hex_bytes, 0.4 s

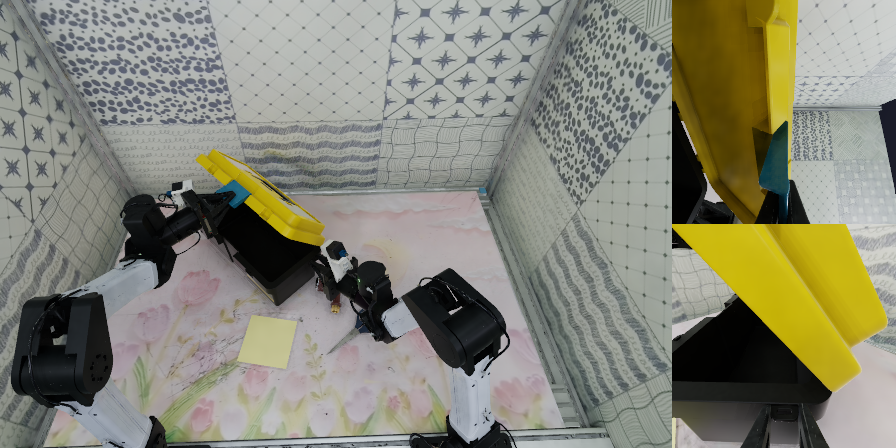R -47 767 505, -73 12 67, 68 2 74, 19. L -244 615 578, 74 0 67, -1 -100 1, 5. Camera 893, 0 78 63, 100 0 0

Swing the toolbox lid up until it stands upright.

7FA803807800800800FFF7AF8C8B919A37DB80DFFF
